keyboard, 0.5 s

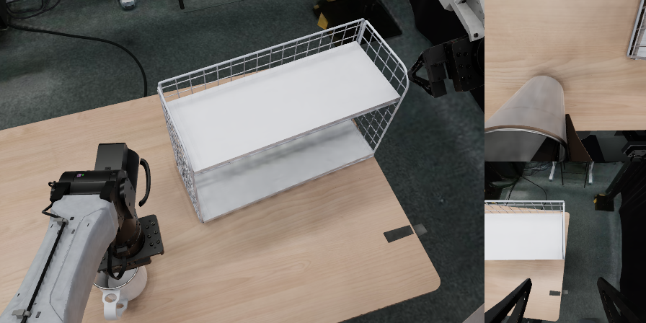R 297 473 449, -25 78 57, 92 1 40, 94. L -174 699 222, 1 100 -2, 96 0 29, 8. Camera 785, 0 86 51, 100 0 0

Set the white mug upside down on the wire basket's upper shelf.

L> d14 r55 s9 i8 e5 x8
